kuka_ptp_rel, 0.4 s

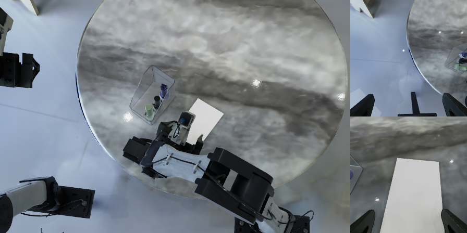R joints 69 121 70 -46 53 93, 244 -43 31, 72 -35 -60, -38 -92 8, 91. L joints 13 76 99 -85 7 12, 271 349 326, 48 -2 -88, -2 -100 0, 92. Camera 9 -34 957, 29 3 -96, 12 -99 0

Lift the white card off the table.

R: PTP_REL {A1 -0.02, A2 -0.12, A3 -0.05, A4 0.42, A5 -4.81, A6 -0.87}
R: GRIP(91.9)
